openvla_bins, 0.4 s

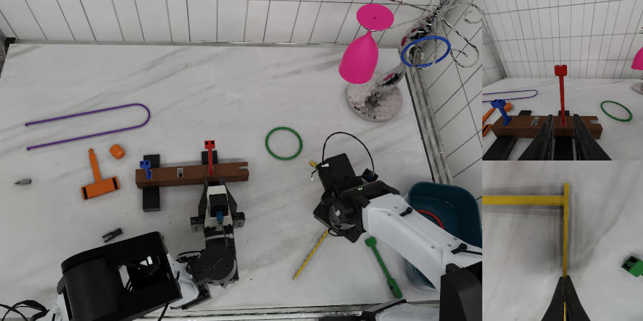R 214 135 865, 9 25 96, 78 58 -22, 4. L -55 46 770, -12 -92 38, 99 -8 12, 26. Camera 849, 6 -42 -90

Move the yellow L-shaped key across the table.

128 129 130 128 128 129 0 128 128 128 128 128 128 75
